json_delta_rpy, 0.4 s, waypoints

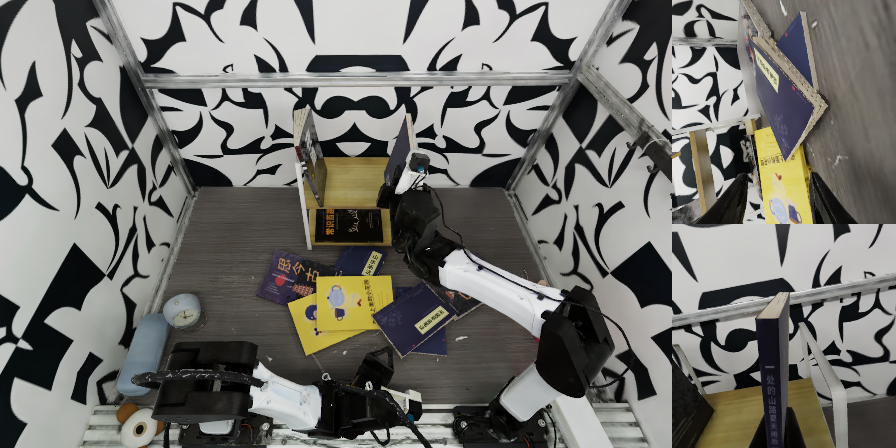R 449 -85 363, 100 -6 4, -6 -99 -15, 6. L 121 -50 85, 75 -52 -41, -35 22 -91, 42. Camera -120 67 891, 62 -1 -78, -1 -100 0

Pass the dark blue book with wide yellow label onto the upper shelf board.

{"right": {"position": {"x": 4.6, "y": 4.1, "z": -9.2}, "rotation": {"roll": -0.8, "pitch": 0.6, "yaw": 0.4}, "grip": 0.00}, "left": {"position": {"x": 1.2, "y": 3.8, "z": -4.3}, "rotation": {"roll": 1.8, "pitch": -0.7, "yaw": 1.1}}}
